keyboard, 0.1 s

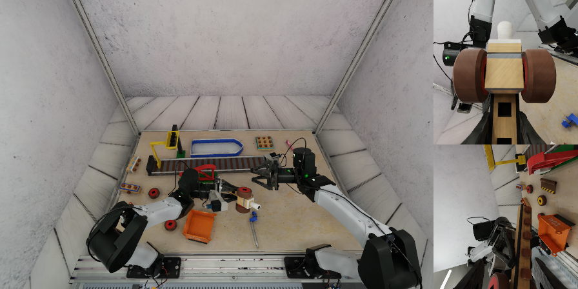R 136 626 389, -96 22 16, 20 97 -15, 52. L 70 652 327, 100 2 -8, -6 80 -60, 31. Camera 880, -1 75 66, 100 1 0

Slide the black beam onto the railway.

R> a9 s1 j1 L> d3 r5 s2 i6 l2 x31
